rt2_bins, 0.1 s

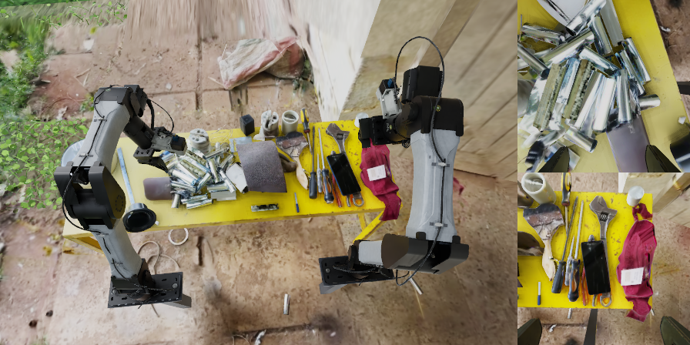R 274 -354 299, 44 0 -90, 2 -100 1, 92. L 339 218 159, -17 -35 -92, -94 33 5, 60. Camera -133 -22 948, 45 -3 -89, -9 -100 -2

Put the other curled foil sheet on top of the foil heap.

0 128 128 128 128 128 128 0 125 131 130 128 128 131 61
